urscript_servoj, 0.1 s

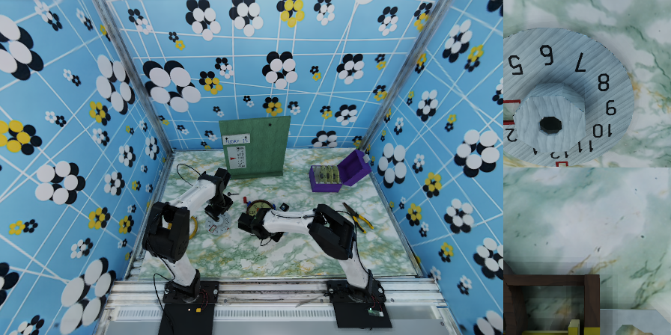R joints 63 122 83 -60 35 106, 248 -34 25, 45 -39 -80, -65 -76 0, 15. L joints -17 97 67 -58 0 -70, 291 213 66, 2 -1 -100, 80 -61 3, 61. Camera -129 66 893, 64 1 -77, 0 -100 -2
servoj([1.0985, 2.1325, 1.4468, -1.0469, 0.6164, 1.8472]) # right
rq_move(213) # right
servoj([-0.2952, 1.6926, 1.1749, -1.0060, 0.0029, -1.2234]) # left
rq_move(88) # left

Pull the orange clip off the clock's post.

rq_move(255) # right
servoj([-0.4139, 1.7552, 1.3444, -1.1251, 0.0039, -1.3408]) # left
rq_move(105) # left
